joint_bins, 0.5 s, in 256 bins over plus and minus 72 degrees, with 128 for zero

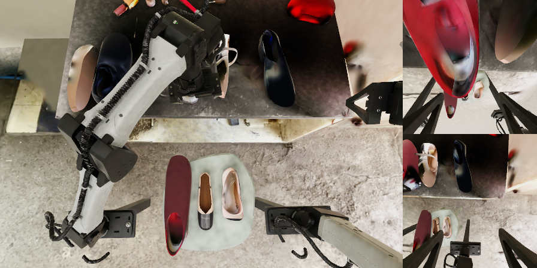R joints -11 78 98 -85 -7 -12, 275 -346 305, 42 4 -91, 4 -100 -2, 93. L joints -37 142 144 -90 7 -43, 371 5 121, -4 -13 -99, 11 -99 12, 93. Camera 135 2 638, 23 -1 -97, -2 -100 1

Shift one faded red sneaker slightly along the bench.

128 128 128 128 128 128 253 127 129 127 139 105 128 254
